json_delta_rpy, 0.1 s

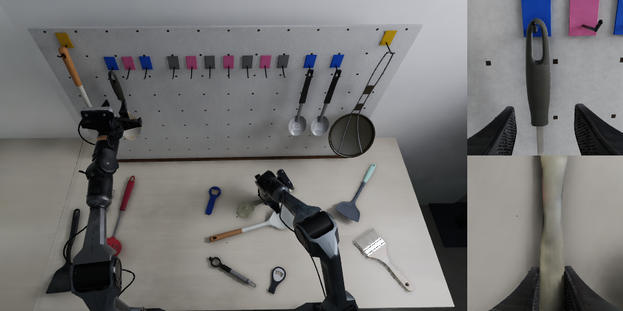R 426 -152 29, 19 -15 -97, -90 -42 -11, 18. L 537 333 463, 100 1 -2, 1 -100 -1, 44. Camera -115 23 1181, 54 -3 -84, -4 -100 1

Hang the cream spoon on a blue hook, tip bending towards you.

{"right": {"grip": 0.00}}
